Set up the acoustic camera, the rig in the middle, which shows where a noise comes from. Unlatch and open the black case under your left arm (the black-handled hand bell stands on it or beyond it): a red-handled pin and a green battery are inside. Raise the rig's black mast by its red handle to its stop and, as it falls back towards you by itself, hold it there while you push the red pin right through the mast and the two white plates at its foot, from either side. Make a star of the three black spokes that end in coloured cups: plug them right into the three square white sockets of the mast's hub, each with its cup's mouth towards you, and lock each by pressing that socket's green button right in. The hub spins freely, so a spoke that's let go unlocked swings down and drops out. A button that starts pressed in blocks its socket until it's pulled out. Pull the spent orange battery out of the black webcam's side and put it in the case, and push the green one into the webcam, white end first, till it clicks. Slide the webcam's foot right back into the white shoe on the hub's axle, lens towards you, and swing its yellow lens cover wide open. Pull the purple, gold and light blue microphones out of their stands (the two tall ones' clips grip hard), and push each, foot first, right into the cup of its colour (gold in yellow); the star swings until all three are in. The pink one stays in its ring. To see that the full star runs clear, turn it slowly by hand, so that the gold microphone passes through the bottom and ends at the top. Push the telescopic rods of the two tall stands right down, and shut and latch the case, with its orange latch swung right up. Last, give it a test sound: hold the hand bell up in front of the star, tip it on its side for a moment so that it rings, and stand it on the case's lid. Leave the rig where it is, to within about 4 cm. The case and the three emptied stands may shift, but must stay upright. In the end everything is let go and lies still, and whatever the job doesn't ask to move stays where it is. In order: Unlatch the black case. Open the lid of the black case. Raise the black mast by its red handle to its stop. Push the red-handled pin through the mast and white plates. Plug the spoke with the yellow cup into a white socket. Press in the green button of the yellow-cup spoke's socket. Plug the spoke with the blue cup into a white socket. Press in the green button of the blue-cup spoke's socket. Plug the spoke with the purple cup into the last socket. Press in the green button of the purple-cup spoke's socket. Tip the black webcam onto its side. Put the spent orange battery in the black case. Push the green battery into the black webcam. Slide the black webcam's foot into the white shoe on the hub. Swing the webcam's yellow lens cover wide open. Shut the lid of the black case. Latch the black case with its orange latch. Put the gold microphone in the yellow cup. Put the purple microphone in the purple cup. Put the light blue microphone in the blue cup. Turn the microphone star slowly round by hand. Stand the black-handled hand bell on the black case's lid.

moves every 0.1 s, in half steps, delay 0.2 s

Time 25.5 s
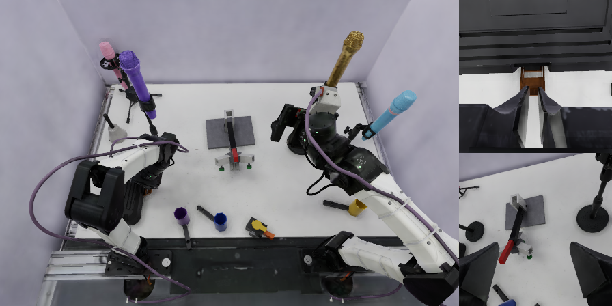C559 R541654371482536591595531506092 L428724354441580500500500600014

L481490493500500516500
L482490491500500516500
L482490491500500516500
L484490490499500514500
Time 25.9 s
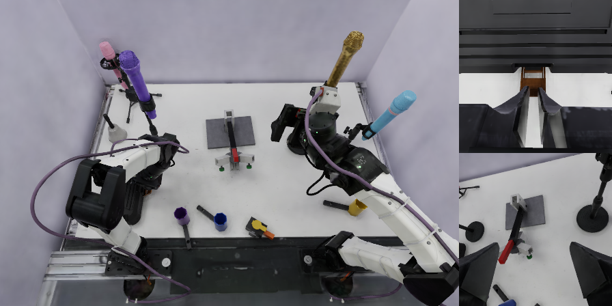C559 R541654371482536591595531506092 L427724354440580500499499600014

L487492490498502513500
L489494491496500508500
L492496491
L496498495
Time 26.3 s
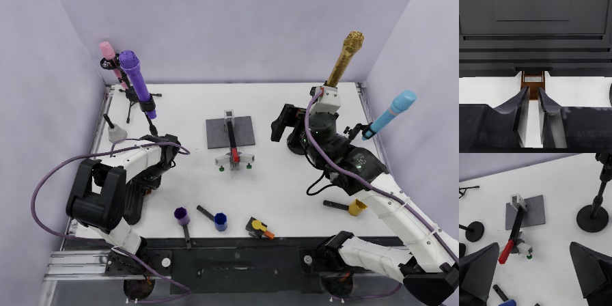C559 R541654371482536591595531506092 L426723354436577501499498600014

hold
hold
hold
hold
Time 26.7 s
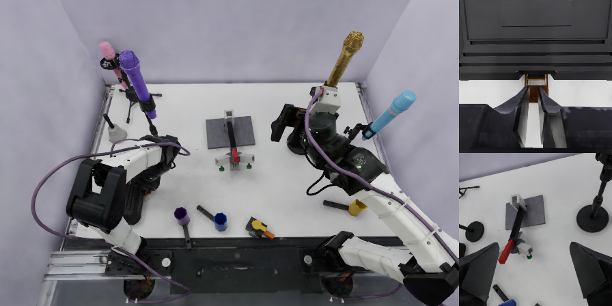C559 R541654371482536591595531506092 L425723353435576500499499600014

L498514501
L495522504
L494530502
L496530508
L498522513505502496500
L492514515506502498500
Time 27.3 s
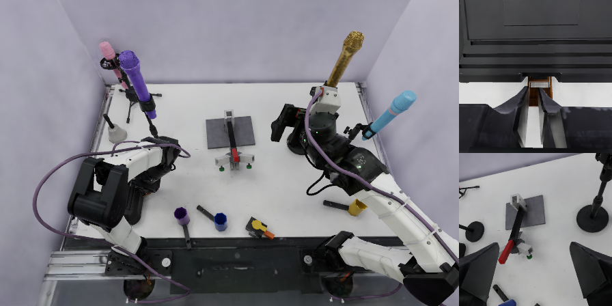C559 R541654371482536591595531506092 L425726351434575498499501600014

L489510515505502496500
L483508511
L481506511
L486504512504504499500
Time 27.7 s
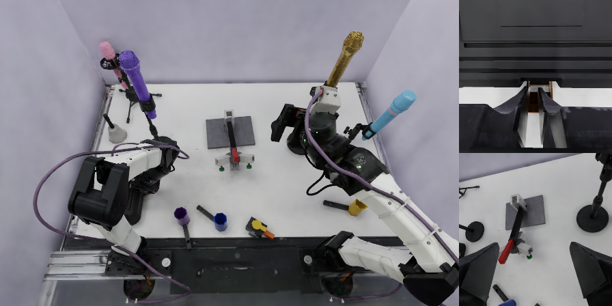C559 R541654371482536591595531506092 L423728352435576498498501600014

L493500514506504498500
L498498513504504499500
L498496513506504498500
L498496513506502498500
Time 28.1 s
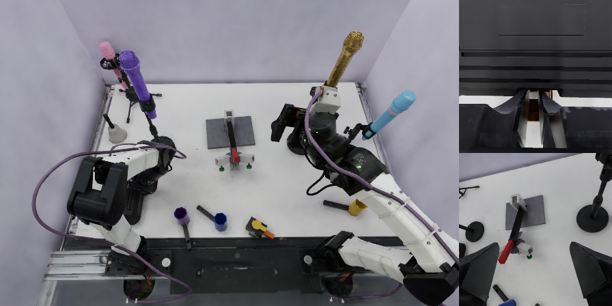C559 R541654371482536591595531506092 L422729352435576498498501600014

L498496513506502498500
L499496511507502499500
L499496508
L500494506
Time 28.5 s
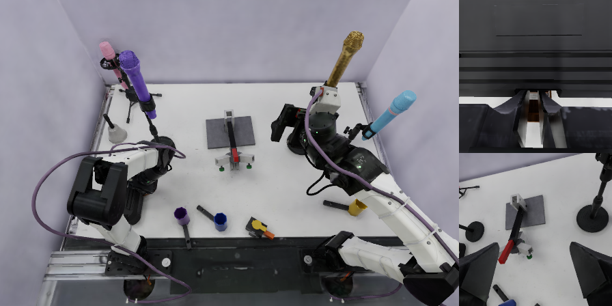C559 R541654371482536591595531506092 L422729352435576499499501600014

L498494504
L500496503
hold
hold
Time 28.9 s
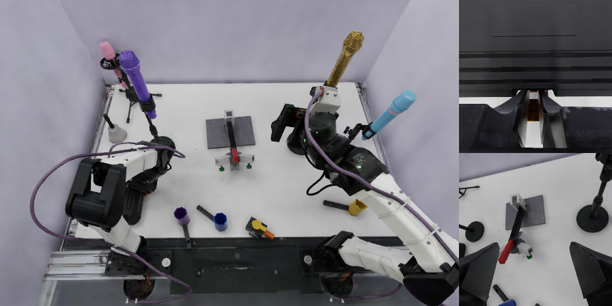C559 R541654371482536591595531506092 L422729353435576501499498600014

hold
L499500498498500501540
L499500498498500501540
L499500498498500501535
L500500497497500500530
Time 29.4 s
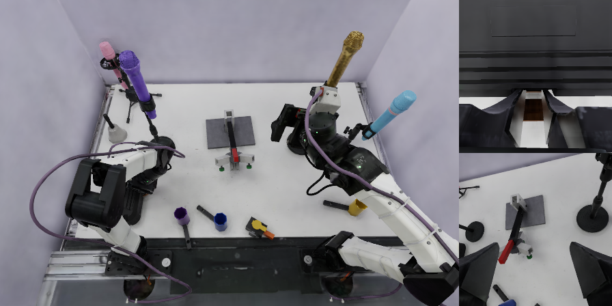C559 R541654371482536591595531506092 L421729354435576501500498600029

L500500497497500500530
L500500497497500500530
L499492498498500491530
L499482498497500484530
L499474498498500476530
L502466499500500472530
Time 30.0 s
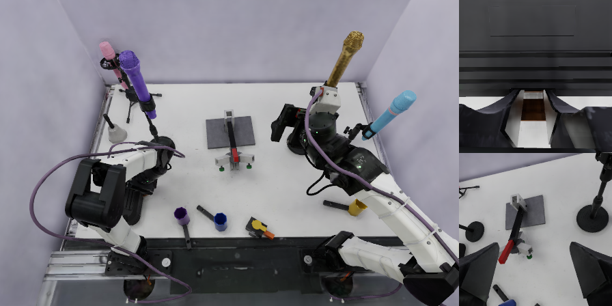C559 R541654371482536591595531506092 L421728353436577501499498600029

L507464502501502467530
L510464502500504466530
L508464504499504464529
L508464504499504464529
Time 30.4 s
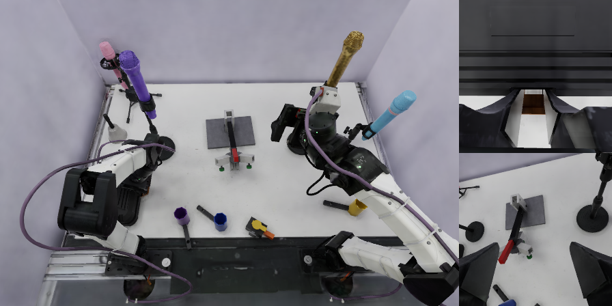C559 R541654371482536591595531506092 L419724353445583500498498600029

L508464504500504463529
L508466504500506463529
L508466504500506463529
L510466505500506463529
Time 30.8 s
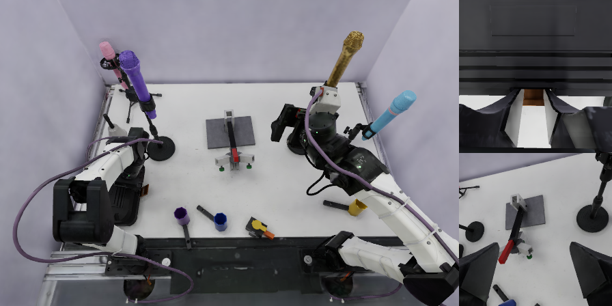C559 R541654371482536591595531506092 L417720353457590499496499600030

L510466505503506463529
L508464506503506463529
L511472507504506471529
L514478507503506479529
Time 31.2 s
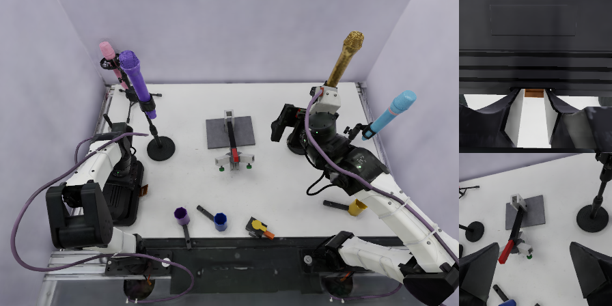C559 R541654371482536591595531506092 L415716352470595499496500600030

L518486506504506486529
L519488507504506489529
L519488507504506489529
L519488507504506489529
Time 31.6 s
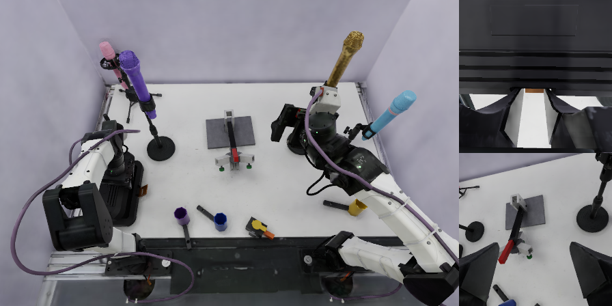C559 R541654371482536591595531506092 L415715352474596499496500600030

L518490509504506489529
L513490510505504490529
L509492511506502495529
L505494509506500498529
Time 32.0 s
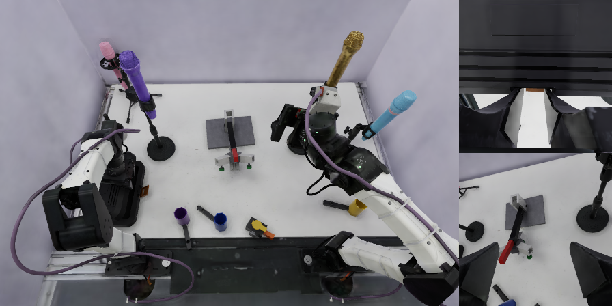C559 R541654371482536591595531506092 L416714352477597498499502600030

L501496510506498500529
L499498508504498502529
L496500508504498502529
L496500508504498502528
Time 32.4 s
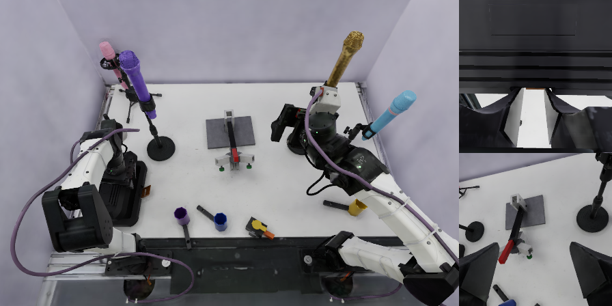C559 R541654371482536591595531506092 L417714352478598499500501600030

L498500507503498500528
L498500504501498502528
L498500504501498502528
L498500504501498502528
L500500506503498500528
L500500506503498500528
L500500506503498500528
L498500504503498500528
L498500504503498500528
L500500506503498500528
L501500504503500500528
L500500503500500500528
L500500503500500500528
L498500501500500500528
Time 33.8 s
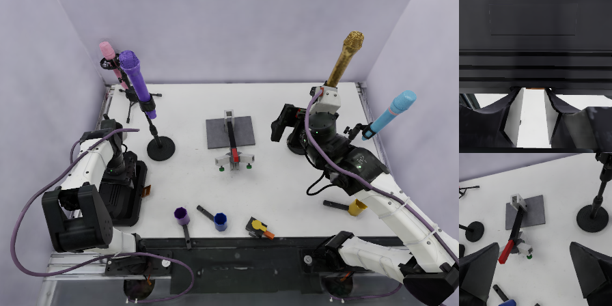C559 R541654371482536591595531506092 L417714352479598500499500600030

L493492501501500492528
L486482502500500482528
L480474501501502473528
L479472494497506471528
L483478486492510472528
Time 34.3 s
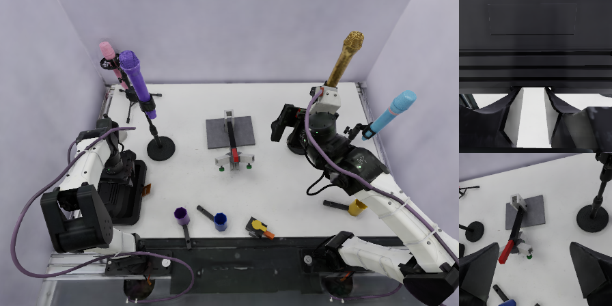C559 R541654371482536591595531506092 L415711354485599503495496600031

L487484482489512475528
L487486482488512479528
L486486480487512482527
L483486480489512483527
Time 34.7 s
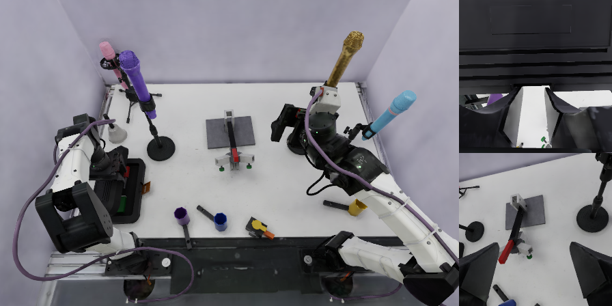C559 R541654371482536591595531506092 L411706355495600505493494600031

L482488481489512483527
L480488480489512483527
L480490480489512483527
L490496482490512485527
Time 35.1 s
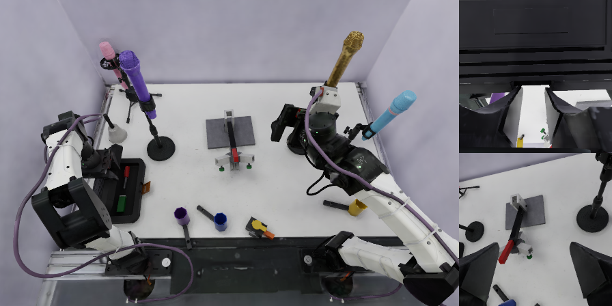C559 R541654371482536591595531506092 L406702355499600505493495600032

L500502482490512488527
L509508482488512489527
L510510481489510491527
L510510481489510491527
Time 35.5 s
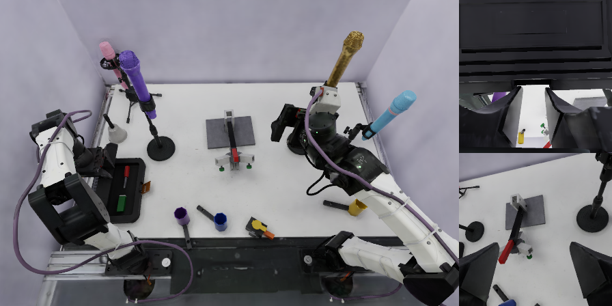C559 R541654371482536591595531506092 L404700355502600505494495600032

L510510481489510491527
L509510482489508491527
L508510485489508493527
L508510485490506495527
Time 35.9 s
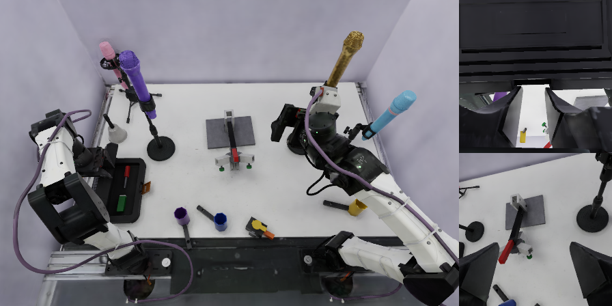C559 R541654371482536591595531506092 L404700355504600505496495600032

L504510486492504499527
L502508487493502501526
L501506489493500501526
L501506489494498502526
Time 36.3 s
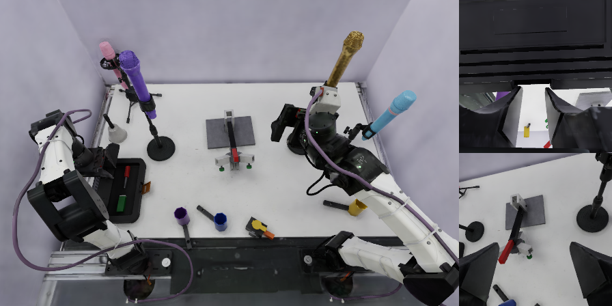C559 R541654371482536591595531506092 L405700355507600504499496600032

L501506489494498502526
L501506489494498502526
L498506488494498502526
L498506488494498502526
L498506488496498501526
L499506490496498501526
L498504491496498501526
L496502495497498503526
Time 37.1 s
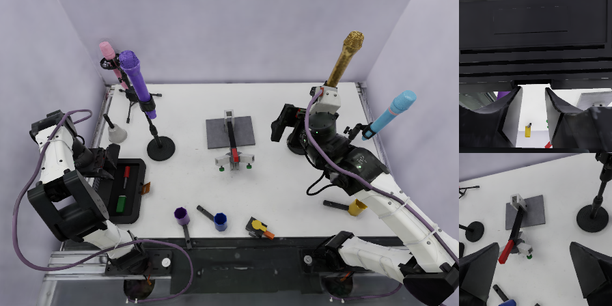C559 R541654371482536591595531506092 L406701354507600502499498600032

L494498500500498503526
L494498502501498502526
L495498504501498502526
L495498504501498502526
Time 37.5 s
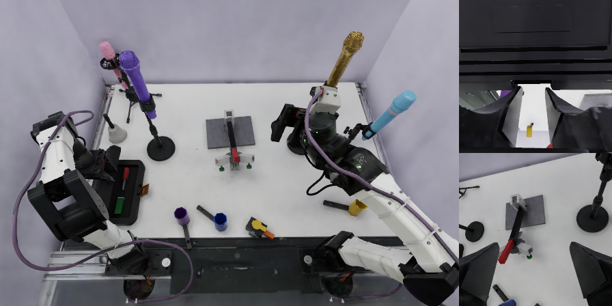C559 R541654371482536591595531506092 L406701353507600500499500600033

L495498504501498502526
L495498504501498502526
L495498504501498502526
L495498504501498502526
L495498504501498502526
L495498504501498502480
L495498504501498502480
L495498504501498502481
L505496512506500498500
